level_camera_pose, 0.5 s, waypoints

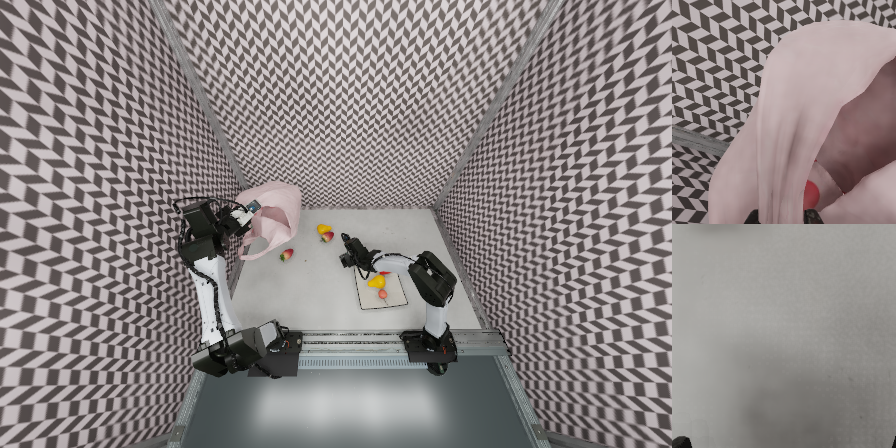R 68 849 485, -23 77 60, 88 -9 46, 87. L -314 487 458, 17 34 93, 56 74 -37, 18. Camera 900, 0 78 63, 100 0 0
R517712371477577560588491546087 L422622365517534593556574463018

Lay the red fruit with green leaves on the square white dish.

R488707387497559581598517492086 L422622365517534593556574463000
